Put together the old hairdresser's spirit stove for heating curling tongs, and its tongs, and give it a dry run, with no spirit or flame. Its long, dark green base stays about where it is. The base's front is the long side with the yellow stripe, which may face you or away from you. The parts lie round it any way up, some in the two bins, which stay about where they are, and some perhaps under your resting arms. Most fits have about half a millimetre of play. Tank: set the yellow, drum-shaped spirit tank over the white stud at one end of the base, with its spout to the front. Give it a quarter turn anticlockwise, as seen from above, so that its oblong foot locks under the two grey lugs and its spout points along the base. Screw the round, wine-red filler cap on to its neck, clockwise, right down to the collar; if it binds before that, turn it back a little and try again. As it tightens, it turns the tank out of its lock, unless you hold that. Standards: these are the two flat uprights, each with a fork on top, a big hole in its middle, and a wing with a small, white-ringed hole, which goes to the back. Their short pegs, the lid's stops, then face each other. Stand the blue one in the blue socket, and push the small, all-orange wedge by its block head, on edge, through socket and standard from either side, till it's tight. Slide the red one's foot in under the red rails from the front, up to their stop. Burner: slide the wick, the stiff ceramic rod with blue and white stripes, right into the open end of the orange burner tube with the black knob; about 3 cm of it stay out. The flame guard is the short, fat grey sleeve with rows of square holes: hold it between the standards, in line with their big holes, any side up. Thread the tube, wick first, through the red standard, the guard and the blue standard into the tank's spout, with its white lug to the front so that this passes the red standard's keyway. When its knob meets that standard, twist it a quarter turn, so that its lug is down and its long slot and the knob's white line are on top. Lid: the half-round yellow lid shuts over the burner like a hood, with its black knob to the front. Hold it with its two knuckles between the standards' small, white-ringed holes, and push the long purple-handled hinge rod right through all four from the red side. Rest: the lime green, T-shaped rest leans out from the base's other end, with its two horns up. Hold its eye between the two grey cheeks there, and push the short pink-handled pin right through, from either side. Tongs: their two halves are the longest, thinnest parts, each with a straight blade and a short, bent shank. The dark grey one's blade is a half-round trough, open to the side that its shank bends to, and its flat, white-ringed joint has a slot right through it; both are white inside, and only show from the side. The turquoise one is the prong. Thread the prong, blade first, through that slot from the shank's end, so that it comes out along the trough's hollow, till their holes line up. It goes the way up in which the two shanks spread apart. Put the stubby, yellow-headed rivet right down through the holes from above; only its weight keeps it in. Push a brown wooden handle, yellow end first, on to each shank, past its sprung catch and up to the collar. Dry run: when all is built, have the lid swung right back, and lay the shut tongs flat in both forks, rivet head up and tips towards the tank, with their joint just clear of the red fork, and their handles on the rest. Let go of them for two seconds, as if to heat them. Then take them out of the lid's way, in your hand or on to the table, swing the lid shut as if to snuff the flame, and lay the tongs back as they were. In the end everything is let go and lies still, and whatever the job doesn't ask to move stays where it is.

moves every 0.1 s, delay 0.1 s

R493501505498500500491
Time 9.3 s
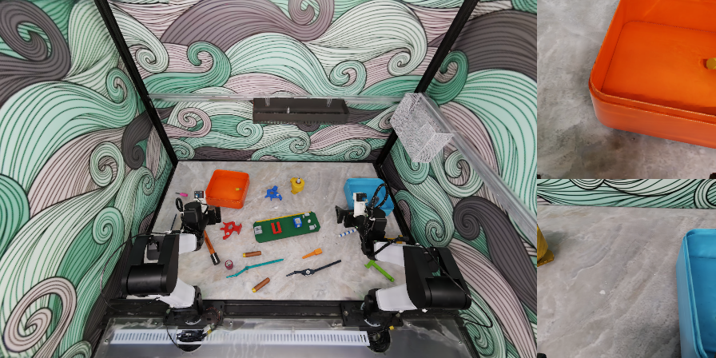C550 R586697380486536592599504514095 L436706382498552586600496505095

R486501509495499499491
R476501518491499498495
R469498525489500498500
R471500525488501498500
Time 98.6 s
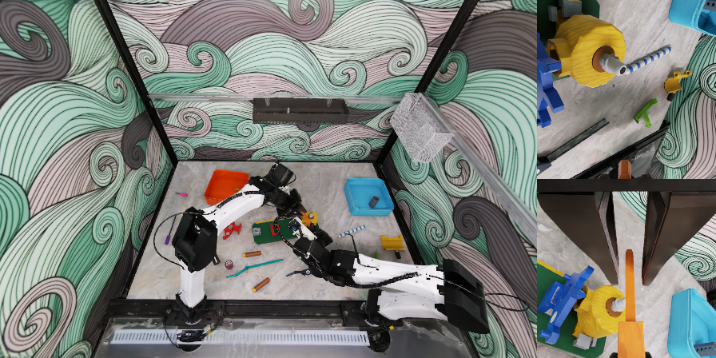C550 R540680348500537593569432526013 L536680360570571501568432528020

L482479496
L486481495500503500500
L492488493499504500500
L497494493499504500500
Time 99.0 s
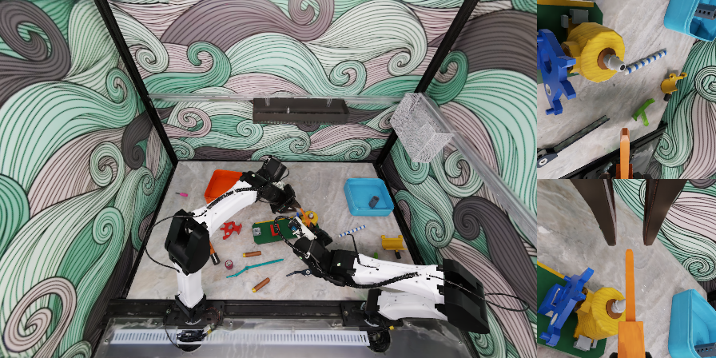C550 R540680348500536593569433526013 L530674361570571503568432528020

L499497494498503500500
L500497495499503499500
L500496495499503499500
L500496495499503499500
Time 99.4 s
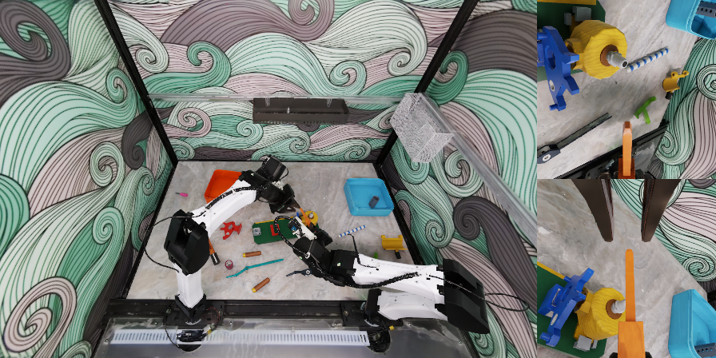C550 R540680348500536593569433526013 L529674360570572502569433528020

L500496496
L500497498
L500498499
hold
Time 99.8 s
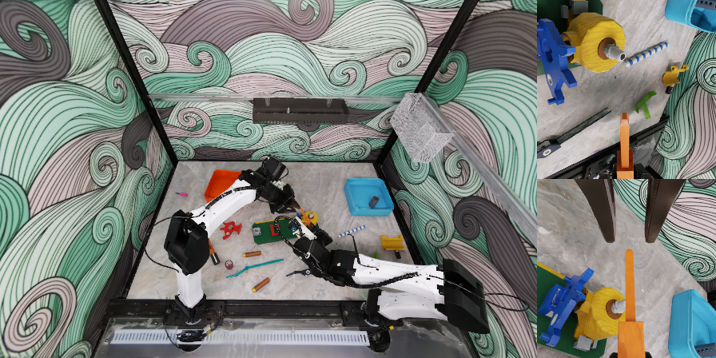C550 R540680348500536593569433526013 L530673359570571500569432526020

hold
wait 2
R507504498500501501490 L494500502500499500500
R514507496499501503490 L487501504500498500500
R524516490498502508490 L473502507500496500500
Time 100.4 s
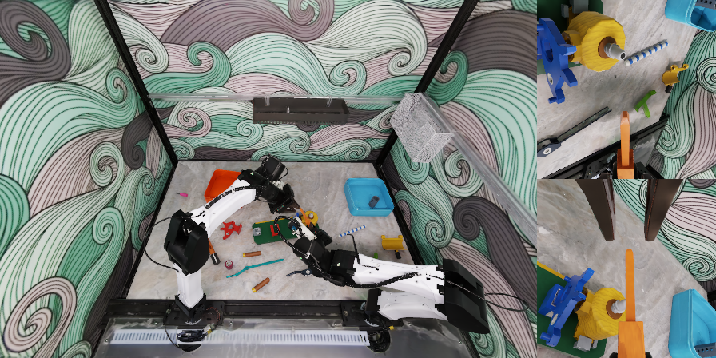C550 R540680348500536593570433526013 L529673360570571500568432527020

R534524485496503512490 L462505507500495500500
R532525486496503512490 L464508505499495501500
R525527485495503513490 L465510505499496501500
R520532484494503514490 L465510505498496501500
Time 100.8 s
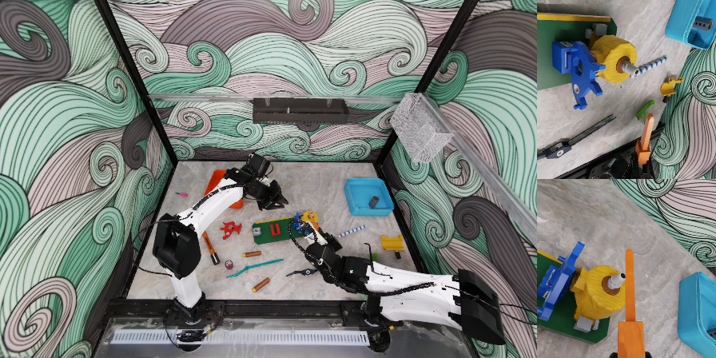C550 R548684344498537593577442525013 L518671364571570506566431530020

R518535482493503514490 L462512504498496501500
R515537482492503515490 L458512505498495501500
R509536481492503516490 L458511503498496501500
R507537481492503516490 L461511503498496501500
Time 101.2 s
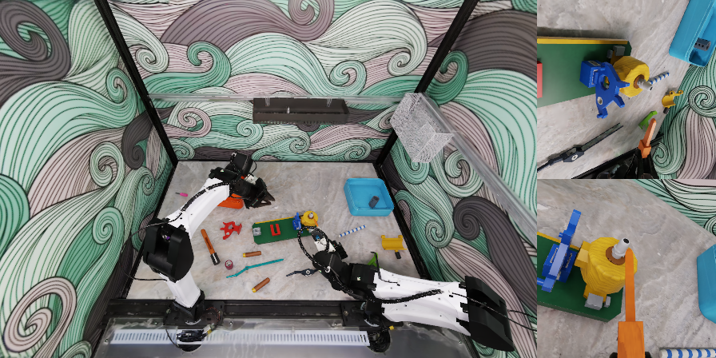C550 R553691340496541591587456524013 L505672367570570512563431535020

R502537481493503516490 L461512503497496501500
R498536482493504517490 L460513502497497501500
R494534483493505518490 L461513502497497501500
R487535484493506519490 L460513501497497501500
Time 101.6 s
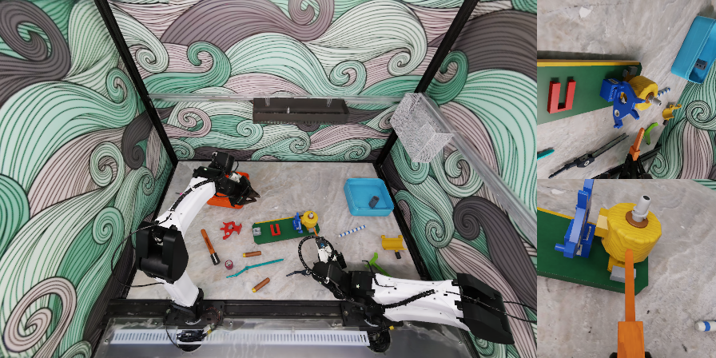C550 R552701335491546588593471524013 L490672371569570518561431539020

R481535484493506520490 L461512501496497501500
R482530487495506518490 L468511499496498500500
R480524494496506517490 L476511497496499500500
R479517500497506517490 L484510497497500500500
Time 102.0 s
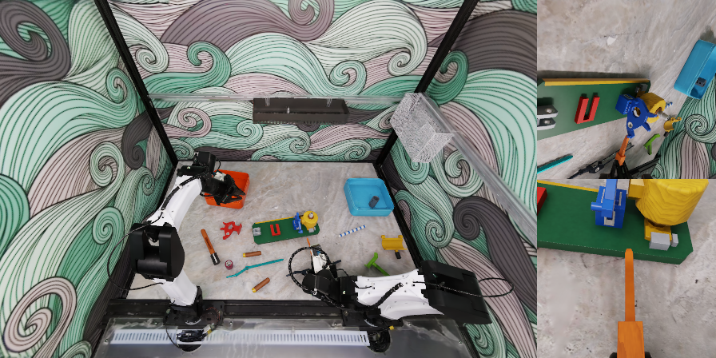C550 R546711330487551585597487522013 L477673374567571522558431543020

R482511502499504513490 L491510496497501500500
R484503509500502510490 L496509496496501499500
R489499514500501507490 L500509496496501499500
R493500514500500503490 L501509496496501499500
